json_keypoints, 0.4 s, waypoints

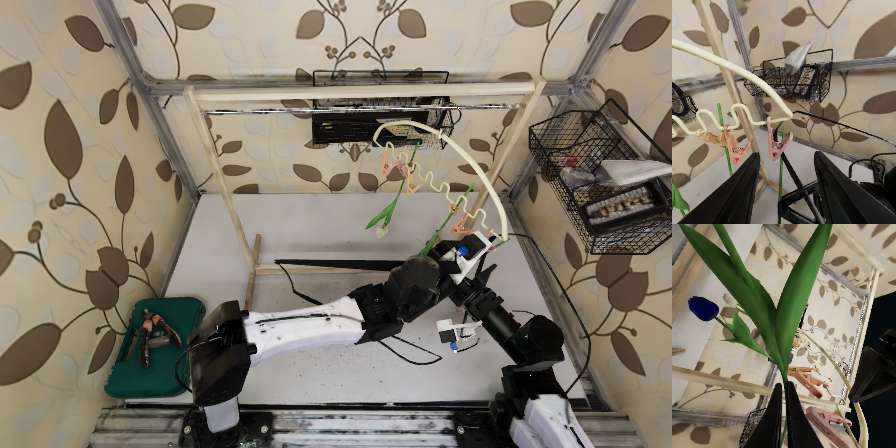R 252 -209 241, 83 55 12, -33 31 89, 4. L 236 -210 354, 55 -83 -3, -83 -55 -9, 59. Camera -125 53 892, 64 1 -77, 0 -100 -1
{"right": {"points": [152.6, -275.4, 226.8, 255.8, -213.0, 230.2, 247.7, -205.6, 251.6]}, "left": {"points": [169.8, -110.2, 357.1, 203.5, -231.8, 350.2, 269.3, -188.2, 357.4]}}

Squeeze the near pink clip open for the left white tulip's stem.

{"right": {"points": [151.6, -275.3, 231.9, 253.3, -211.3, 240.4, 245.8, -205.1, 258.4]}, "left": {"points": [169.9, -110.2, 357.1, 203.2, -232.0, 350.1, 269.6, -188.0, 357.4]}}
